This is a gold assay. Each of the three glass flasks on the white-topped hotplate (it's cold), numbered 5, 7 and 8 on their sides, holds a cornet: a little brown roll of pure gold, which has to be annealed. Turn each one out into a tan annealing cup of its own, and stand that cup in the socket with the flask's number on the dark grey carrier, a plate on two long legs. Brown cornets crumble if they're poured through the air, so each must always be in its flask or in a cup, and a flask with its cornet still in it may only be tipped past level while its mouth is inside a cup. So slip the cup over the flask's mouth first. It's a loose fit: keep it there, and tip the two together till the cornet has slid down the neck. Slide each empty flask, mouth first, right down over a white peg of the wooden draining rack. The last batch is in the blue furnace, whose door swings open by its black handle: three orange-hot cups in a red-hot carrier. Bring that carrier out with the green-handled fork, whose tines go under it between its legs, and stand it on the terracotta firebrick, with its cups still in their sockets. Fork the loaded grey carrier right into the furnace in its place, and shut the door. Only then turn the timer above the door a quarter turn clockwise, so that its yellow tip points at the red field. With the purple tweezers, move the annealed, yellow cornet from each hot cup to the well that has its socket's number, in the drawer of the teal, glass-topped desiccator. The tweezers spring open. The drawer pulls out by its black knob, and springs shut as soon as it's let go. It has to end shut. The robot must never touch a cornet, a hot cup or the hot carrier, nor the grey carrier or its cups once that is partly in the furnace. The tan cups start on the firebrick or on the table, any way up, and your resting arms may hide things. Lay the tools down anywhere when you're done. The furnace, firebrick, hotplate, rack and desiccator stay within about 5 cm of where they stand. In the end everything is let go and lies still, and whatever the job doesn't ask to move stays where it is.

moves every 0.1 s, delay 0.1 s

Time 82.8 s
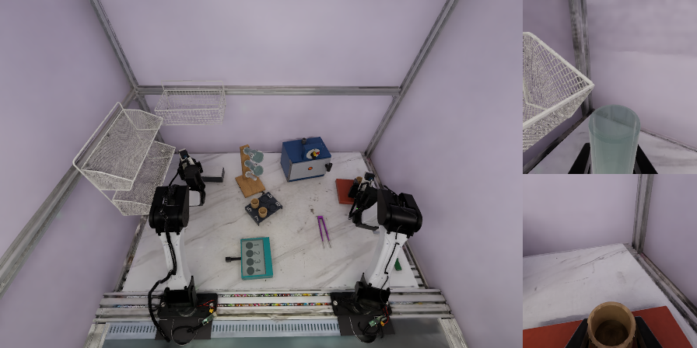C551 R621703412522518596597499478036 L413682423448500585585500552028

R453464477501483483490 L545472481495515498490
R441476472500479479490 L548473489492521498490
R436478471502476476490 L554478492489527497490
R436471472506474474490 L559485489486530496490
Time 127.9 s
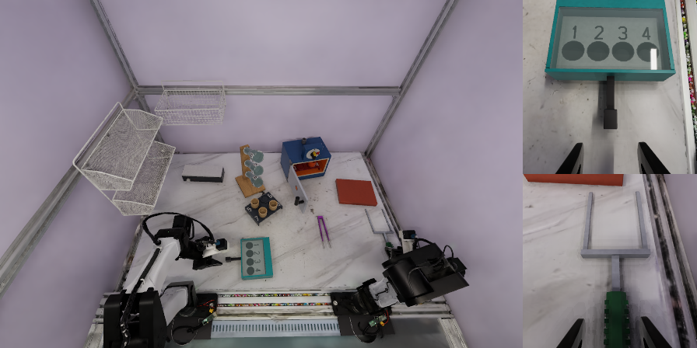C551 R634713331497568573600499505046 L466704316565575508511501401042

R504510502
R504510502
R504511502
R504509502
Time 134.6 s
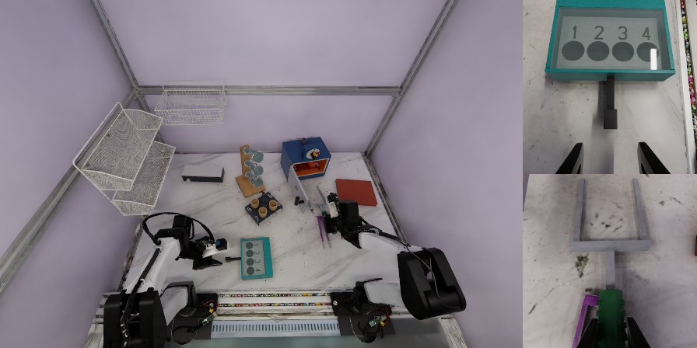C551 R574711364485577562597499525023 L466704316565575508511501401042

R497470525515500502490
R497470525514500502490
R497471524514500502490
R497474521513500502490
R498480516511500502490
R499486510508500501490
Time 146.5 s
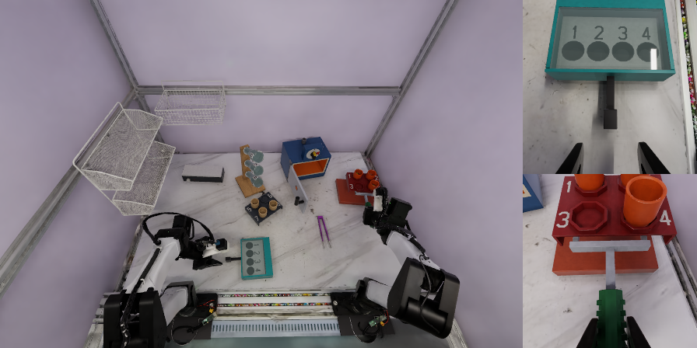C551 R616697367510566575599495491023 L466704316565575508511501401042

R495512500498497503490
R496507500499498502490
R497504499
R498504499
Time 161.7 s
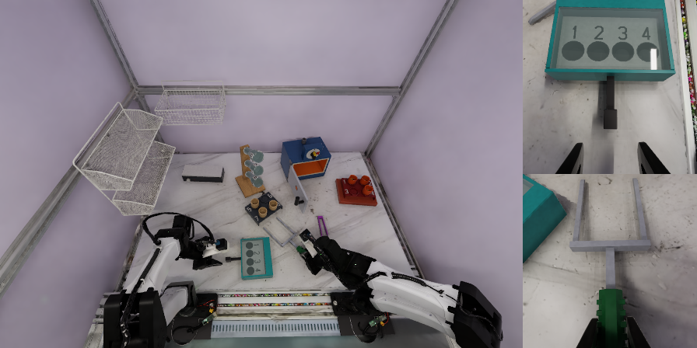C551 R543711324457577546574502567023 L466704316565575508511501401042

R502497505502503500490
R500497503
R499497502
R498498501
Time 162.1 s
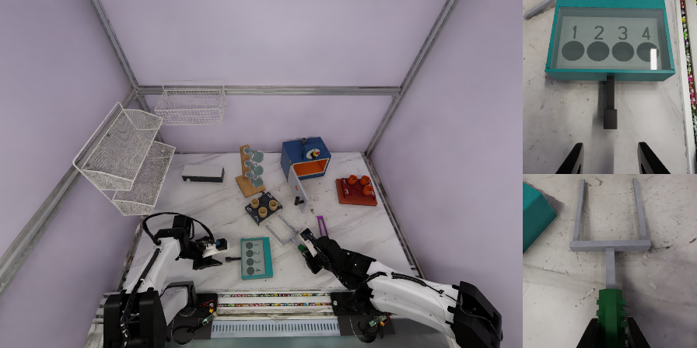C551 R544711326460577550576498564023 L466704316565575508511501401042

R498498501
R498498501
R498498501
R498498500
R498498500
R498498500
R498498500
R498499500
R498499500
R498499500
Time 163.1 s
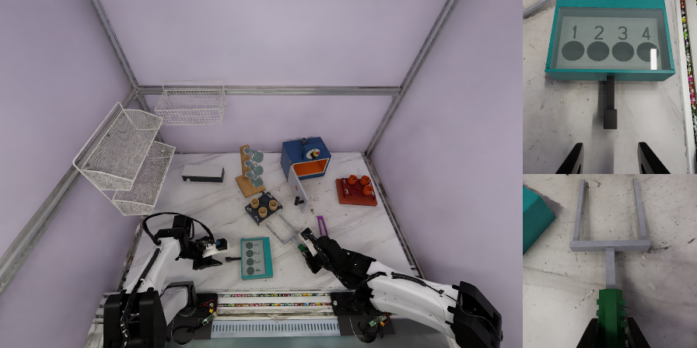C551 R544710326460576550577499564023 L466704316565575508511501401042

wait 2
R500499499
hold
R500498500
R500497501
R500496502
R499494503
R496492506502500501490
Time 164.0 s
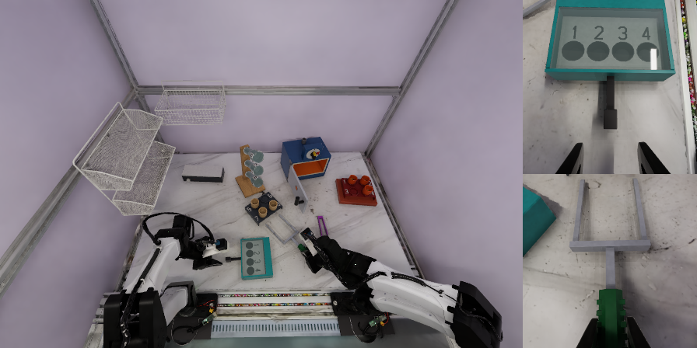C551 R544710326459576550577500564023 L466704316565575508511501401042

R493491509
R492494511
R491494512
R492493512503499502490
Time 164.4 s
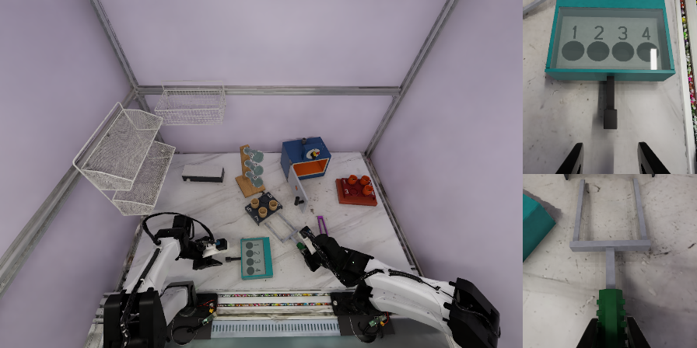C551 R543710328460577550578500563023 L466704316565575508511501401042

R491493511503499502490
R491493511502498501490
R491494510
R494495509
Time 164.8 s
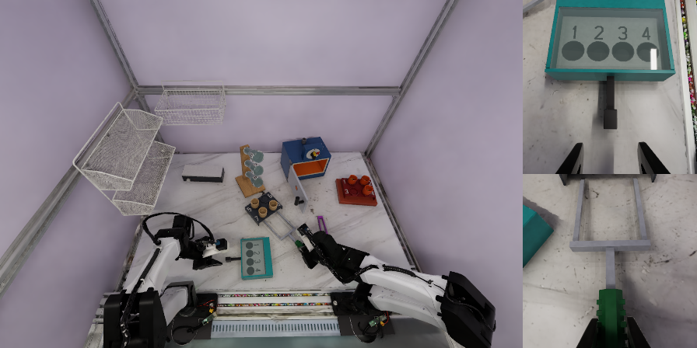C551 R542710330460577550578500563023 L466704316565575508511501401042

R496497508501499500490
R497497505
R497497504
R497495503
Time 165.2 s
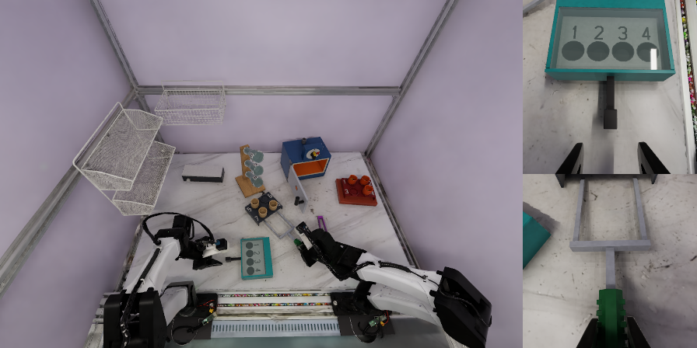C551 R541710331460577550578500563023 L466704316565575508511501401042

R497495503
R498495503
R498496503
R498496503
R499498502
hold
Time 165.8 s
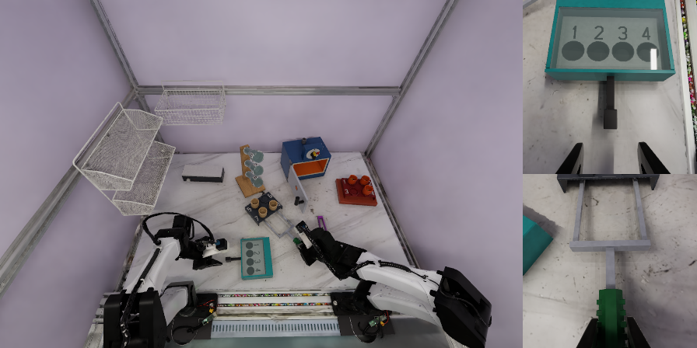C551 R540709332460576550578500563023 L466704316565575508511501401042

hold
hold
hold
R495498505503500502490
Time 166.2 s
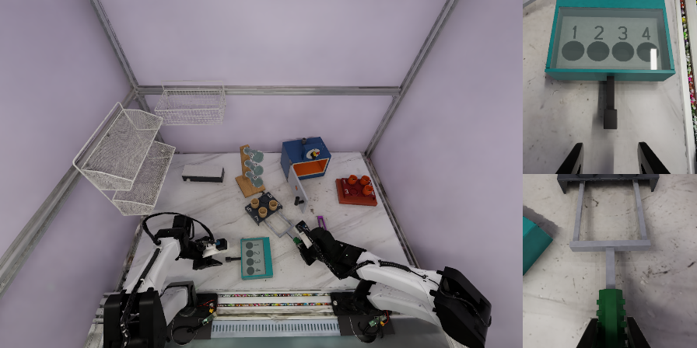C551 R540709332460576550577499563023 L466704316565575508511501401042

R489497510505500504490
R486497514505499504490
R485498515504499504490
R484497517505499504490
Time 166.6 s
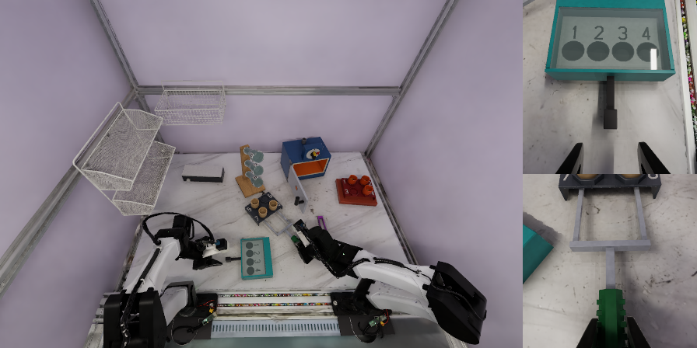C551 R538710335458575552577499564023 L466704316565575508511501401042

R482495519506500505490
R482495521507500506490
R482495522507500507490
R482497523507500507490
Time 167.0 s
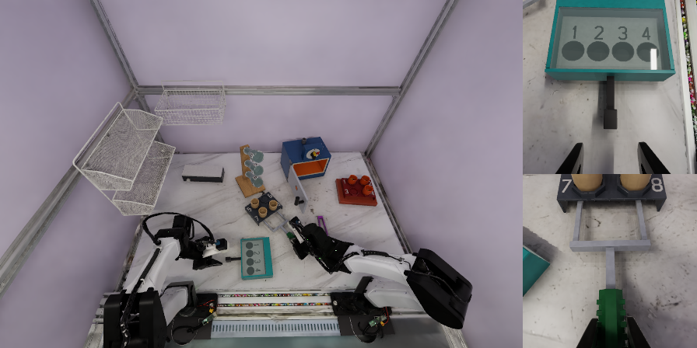C551 R534711339457573553577498564023 L466704316565575508511501401042

R480497523507500507490
R480498523507500506490
R480499523506500506490
R485501518504500503490
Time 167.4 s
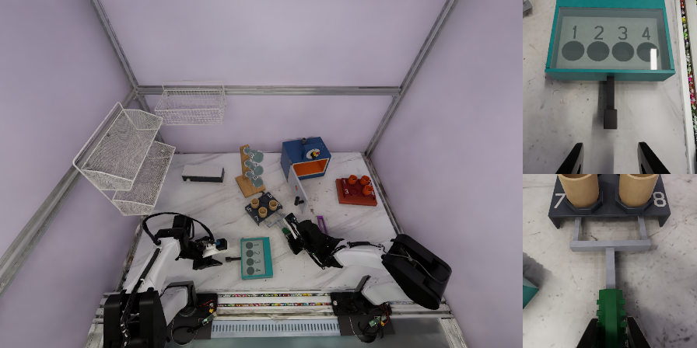C551 R529714346456570556577498563023 L466704316565575508511501401042

R491503513502500501490
R497498505500500500490
R501495500499500499490
R502489498
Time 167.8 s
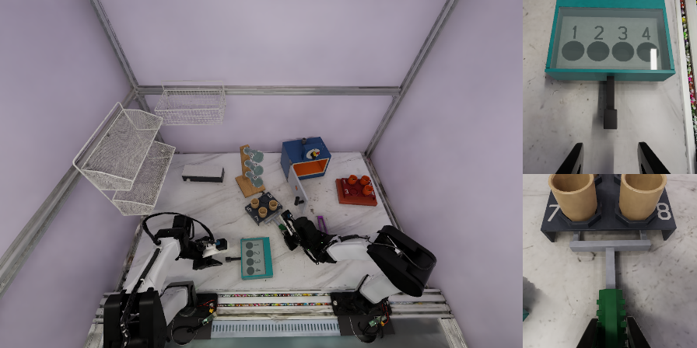C551 R526715350455569557578498563023 L466704316565575508511501401042

R502485497
R500481499500500501490
R498480501502500503490
R499487500
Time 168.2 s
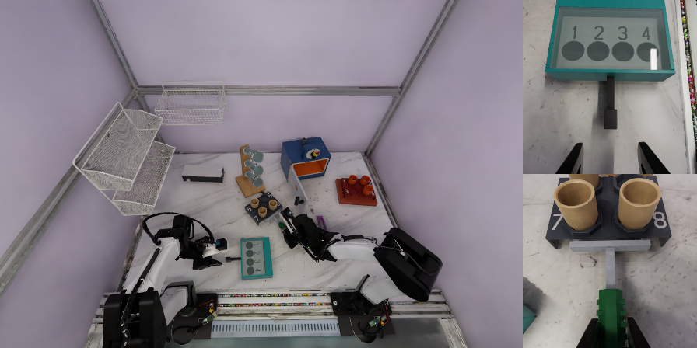C551 R526712350456569557578498563023 L466704316565575508511501401042

R499487501503500503490
R498487502503500503490
R498487502503500503490
R498487502503500503490
R498487502503500503490
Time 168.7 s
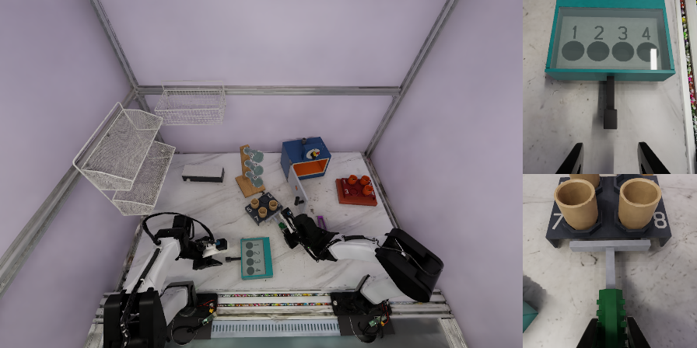C551 R526712350456570556577498563023 L466704316565575508511501401042

R498488502503500503490
R498491502502500503490
R498495502
R499498501
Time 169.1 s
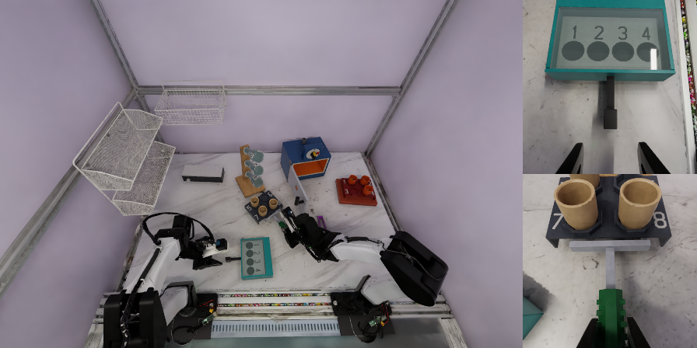C551 R526709350455568557577498563023 L466704316565575508511501401042

R499498501
R498498501
R502498498500502499490
R505499494499504498490
R508493485498505498490
R511490479497506497490
R511487473497506497490
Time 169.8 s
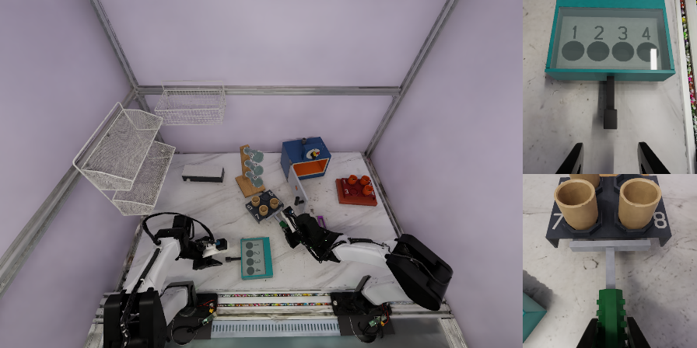C551 R527707349455568558578499562023 L466704316565575508511501401042

R513488471497507495490
R514488472496507494490
R515486475496508493490
R513478480497508493490
